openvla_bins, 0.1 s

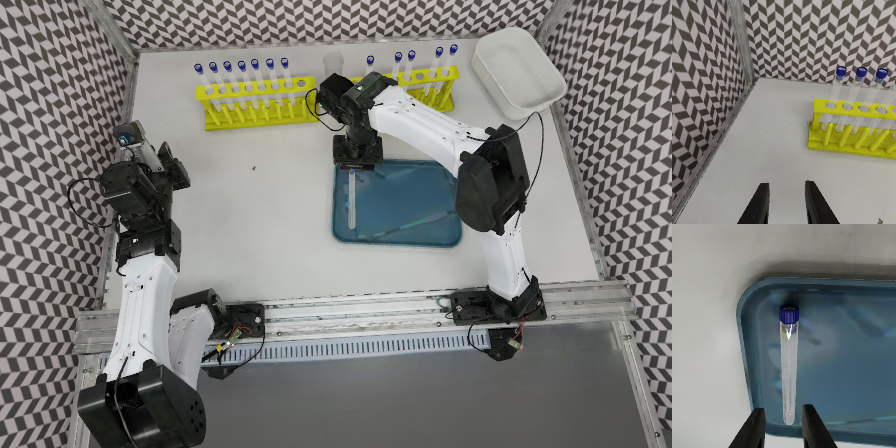R 40 -124 828, -7 38 92, 100 3 7, 25. L -345 -145 713, -23 -77 59, 97 -23 7, 25. Camera 836, 0 -30 -95

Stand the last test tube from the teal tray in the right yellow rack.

128 128 129 128 128 128 72 128 128 128 128 128 128 69
